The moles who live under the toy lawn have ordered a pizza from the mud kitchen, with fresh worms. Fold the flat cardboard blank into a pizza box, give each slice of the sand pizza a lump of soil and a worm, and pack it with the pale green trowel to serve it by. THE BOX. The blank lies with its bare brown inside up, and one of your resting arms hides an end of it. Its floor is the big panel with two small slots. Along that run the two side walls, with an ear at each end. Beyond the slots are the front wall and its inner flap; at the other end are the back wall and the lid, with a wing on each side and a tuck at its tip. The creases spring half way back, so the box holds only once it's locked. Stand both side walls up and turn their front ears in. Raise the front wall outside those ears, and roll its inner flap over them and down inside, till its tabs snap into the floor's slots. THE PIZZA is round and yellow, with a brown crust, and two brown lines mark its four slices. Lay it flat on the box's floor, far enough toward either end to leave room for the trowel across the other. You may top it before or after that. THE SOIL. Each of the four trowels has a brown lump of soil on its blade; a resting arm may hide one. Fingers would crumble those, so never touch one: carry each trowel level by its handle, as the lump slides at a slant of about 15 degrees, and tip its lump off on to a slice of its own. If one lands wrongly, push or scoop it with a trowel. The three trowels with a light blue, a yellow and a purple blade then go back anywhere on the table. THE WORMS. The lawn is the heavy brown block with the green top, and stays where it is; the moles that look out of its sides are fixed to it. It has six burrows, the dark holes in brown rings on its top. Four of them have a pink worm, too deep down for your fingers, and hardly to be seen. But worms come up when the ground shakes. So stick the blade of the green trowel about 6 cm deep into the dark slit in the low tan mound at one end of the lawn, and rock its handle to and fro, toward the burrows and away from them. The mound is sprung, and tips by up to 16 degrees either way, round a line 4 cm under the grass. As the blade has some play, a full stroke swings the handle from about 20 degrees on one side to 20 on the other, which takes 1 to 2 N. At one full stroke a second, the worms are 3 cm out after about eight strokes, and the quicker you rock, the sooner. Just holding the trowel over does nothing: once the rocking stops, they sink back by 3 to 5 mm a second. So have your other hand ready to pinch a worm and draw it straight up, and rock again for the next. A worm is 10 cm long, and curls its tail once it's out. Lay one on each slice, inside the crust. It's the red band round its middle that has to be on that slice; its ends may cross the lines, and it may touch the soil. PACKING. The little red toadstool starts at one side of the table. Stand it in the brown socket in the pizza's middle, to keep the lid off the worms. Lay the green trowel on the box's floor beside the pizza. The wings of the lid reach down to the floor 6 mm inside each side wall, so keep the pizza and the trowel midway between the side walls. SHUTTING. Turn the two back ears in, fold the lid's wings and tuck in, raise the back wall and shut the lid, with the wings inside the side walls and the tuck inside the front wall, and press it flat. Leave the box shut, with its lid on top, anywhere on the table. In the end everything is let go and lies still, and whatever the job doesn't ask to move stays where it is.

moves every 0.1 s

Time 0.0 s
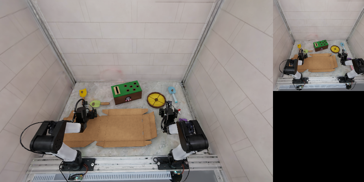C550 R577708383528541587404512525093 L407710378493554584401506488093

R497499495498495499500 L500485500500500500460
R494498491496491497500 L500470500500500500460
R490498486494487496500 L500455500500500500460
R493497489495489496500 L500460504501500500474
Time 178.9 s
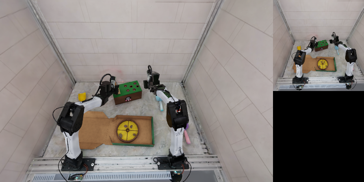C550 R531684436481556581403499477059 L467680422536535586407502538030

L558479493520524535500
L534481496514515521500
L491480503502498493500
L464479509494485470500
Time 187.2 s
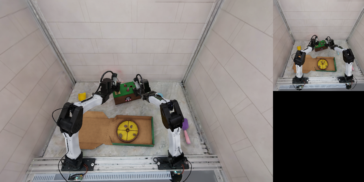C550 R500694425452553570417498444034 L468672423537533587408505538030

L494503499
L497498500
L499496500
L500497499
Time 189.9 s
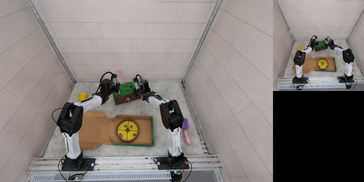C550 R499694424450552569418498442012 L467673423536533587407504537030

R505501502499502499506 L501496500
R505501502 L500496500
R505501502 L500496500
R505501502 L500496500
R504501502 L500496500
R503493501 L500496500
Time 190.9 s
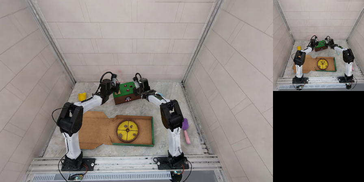C550 R499692425452556567418497443012 L467673423536533587407504537030

R501442500503500501500 L500497500
R501432500504500502500 L500497500
R501425499506500502500 L500497500
R504429484503501502500 L501497500
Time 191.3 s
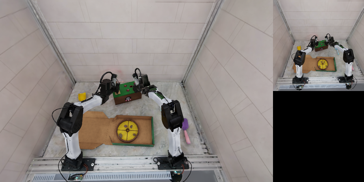C550 R499684425453559565418496444012 L467673423536533587407504537030

R507436469499502501500 L500497500
R513451447492503499500 L500497500
R517463431485505498500 L500497500
R522480420479507495500 L501497500
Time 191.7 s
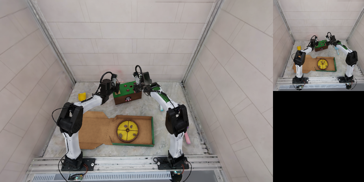C550 R503676411456568559416493446012 L467673423536533587407504537030

R521495418475508494500 L501497500
R520508420473509491500 L500497500
R521515420471509490500 L500497500
R524519423471510487500 L500497500
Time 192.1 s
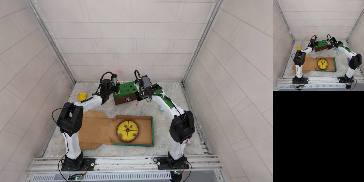C550 R509682386468587538412487455012 L467673423536533587407504537030

R526519425472511486500 L501497500
R526520431473511484500 L500497500
R527522435474511483500 L501497500
R527527445475511481500 L500497500
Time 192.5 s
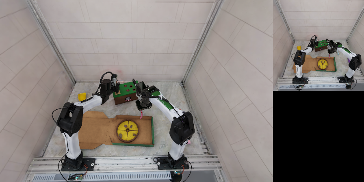C550 R517692365487598512406492466012 L467673423536533587407504537030

R527535453475511479500 L500497500
R520526469482508485500 L501497500
R513514481490505491500 L501497500
R506499490497503496500 L500497500
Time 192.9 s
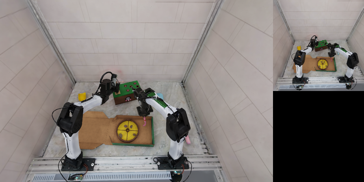C550 R523701355502600494403500474012 L467673423536533587407504537030

R502493496 L500497500
R501493497 L501497500
R500493498 L501497500
R500493498 L500497500
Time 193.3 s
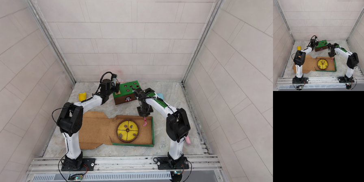C550 R523701354503600493403501475012 L467673423536533587407504537030

R500493498 L500497500
R500493498 L500497500
R500493498 L500497500
R500493498 L501497500
R499493498 L500497500
R499493499 L500497500
R499493500 L500497500
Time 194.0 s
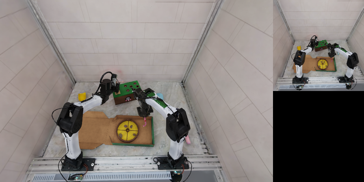C550 R523701354504600493403502475012 L467673423536532587407504537030

R500493501 L500498500
R500493501
R500493501
R499493501503500502500
R499493501503500502500
R499493501
R499493501503500502500
R499493501
R499495501
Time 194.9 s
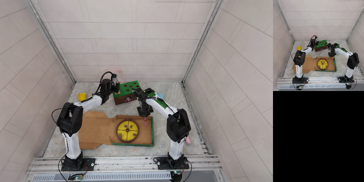C550 R523700354503600494403501475012 L467673423536532587407504537030

R499498501
hold
R499502501
R500502501
R500502501
R500502501
R499502501
R499502501
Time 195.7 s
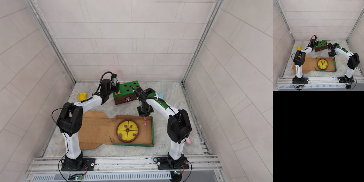C550 R523699354502600495403501475012 L467673423536532587407504537030

hold
hold
hold
hold
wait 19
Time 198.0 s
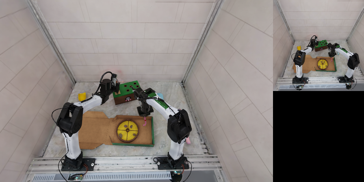C550 R523700354502600495403501475012 L467673423536532587407504537030

hold
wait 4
R490503500499490500500
R479506499499480500500
R469508500500471500500
